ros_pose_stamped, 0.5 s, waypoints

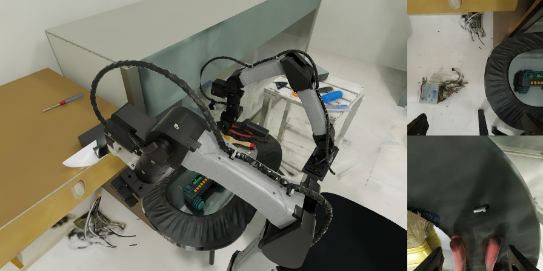R 408 -245 29, 3 1 -100, 14 -99 0, 65. L 280 358 321, 49 3 -87, 3 -100 -2, 93. Camera -56 551 795, 46 -58 -67, -79 -61 0
right_pose: {position: {x: 0.4081, y: -0.2454, z: 0.0290}, orientation: {x: -0.997, y: -0.070, z: -0.016, w: 0.003}}
right_gripper: {position: 0.0653}
left_pose: {position: {x: 0.2799, y: 0.3585, z: 0.3206}, orientation: {x: -0.967, y: -0.011, z: -0.255, w: 0.011}}
left_gripper: {position: 0.0932}

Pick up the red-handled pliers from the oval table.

right_pose: {position: {x: 0.4047, y: -0.2460, z: 0.0130}, orientation: {x: -0.997, y: -0.077, z: -0.018, w: 0.003}}
right_gripper: {position: 0.0657}
left_pose: {position: {x: 0.2798, y: 0.3584, z: 0.3206}, orientation: {x: -0.967, y: -0.011, z: -0.255, w: 0.011}}
